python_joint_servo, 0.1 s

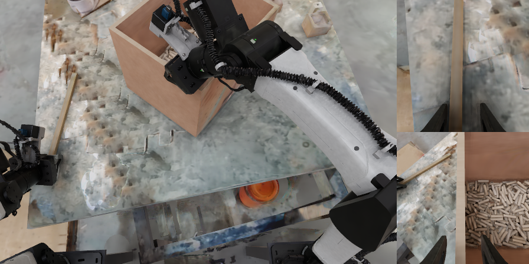R joints 35 107 106 -50 -12 -9, 383 12 250, 38 53 -76, 76 -64 -6, 41. L joints 23 77 19 3 20 23, 272 354 17, 62 -11 -77, -11 -99 5, 39. Camera 45 -10 741, 37 -4 -93, -4 -100 2
right.servo_j([0.614, 1.872, 1.849, -0.874, -0.214, -0.162])
right.gripper.move(0.041)
left.servo_j([0.401, 1.348, 0.324, 0.051, 0.350, 0.395])
left.gripper.move(0.039)

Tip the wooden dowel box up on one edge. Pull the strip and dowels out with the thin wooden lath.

right.servo_j([0.619, 1.837, 1.729, -0.759, -0.204, -0.153])
right.gripper.move(0.040)
left.servo_j([0.395, 1.383, 0.302, 0.177, 0.341, 0.394])
left.gripper.move(0.038)
